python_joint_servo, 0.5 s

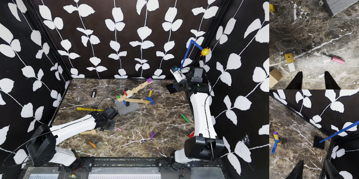R joints -8 85 94 -47 -14 -40, 422 -324 326, 79 12 -60, 42 -82 38, 39. L joints -45 84 53 -45 -11 -35, 229 121 69, 29 -3 -96, -15 -99 -1, 39. Camera -118 -48 892, 64 -1 -77, 0 -100 1
right.servo_j([-0.148, 1.488, 1.638, -0.817, -0.238, -0.692])
right.gripper.move(0.039)
left.servo_j([-0.790, 1.468, 0.926, -0.787, -0.186, -0.608])
left.gripper.move(0.039)

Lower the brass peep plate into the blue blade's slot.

left.servo_j([-0.596, 1.372, 0.875, -0.946, -0.100, -0.711])
left.gripper.move(0.038)
